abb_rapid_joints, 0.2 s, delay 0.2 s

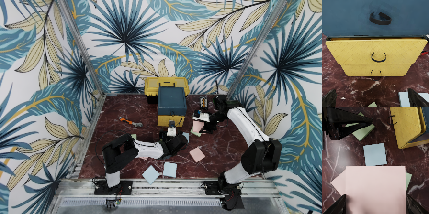R joints 6 90 82 -73 -26 -71, 298 -200 179, 8 45 -89, 98 -20 -1, 74. L joints -65 104 55 11 -57 -33, 309 -17 123, 94 -3 -34, -4 -100 0, 92. Camera -131 63 877, 64 -2 -77, 0 -100 2
T_ROB_R: MoveAbsJ [5.6,89.7,81.8,-72.6,-25.9,-70.7], vmax, fine, tool0;
T_ROB_R: g_MoveTo 74.3;
T_ROB_L: MoveAbsJ [-64.6,103.8,55.4,10.5,-57.4,-33.0], vmax, fine, tool0;
T_ROB_L: g_MoveTo 92.5;

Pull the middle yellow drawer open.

T_ROB_R: g_MoveTo 56.4;
T_ROB_L: MoveAbsJ [-60.4,108.7,60.8,13.8,-52.6,-27.1], vmax, fine, tool0;
T_ROB_L: g_MoveTo 48.1;
